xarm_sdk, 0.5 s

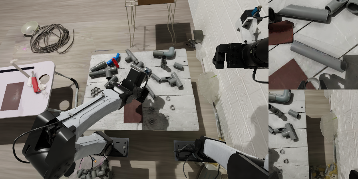R 273 -254 306, 45 1 -89, 0 -100 -1, 95. L 268 41 64, 41 -27 -87, -54 -84 0, 20. Camera 0 0 700, 39 12 -91, 5 -99 -11
right.set_servo_cartesian([273.0, -253.9, 305.5, -179.2, -27.0, -0.6])
right.set_gripper_position(850)
left.set_servo_cartesian([267.6, 40.7, 63.8, 179.8, -29.6, -32.7])
left.set_gripper_position(180)

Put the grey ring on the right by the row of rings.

right.set_servo_cartesian([273.1, -253.7, 305.5, -179.2, -27.0, -0.6])
left.set_servo_cartesian([201.4, 16.5, 70.6, 179.8, -29.0, -43.6])
left.set_gripper_position(152)
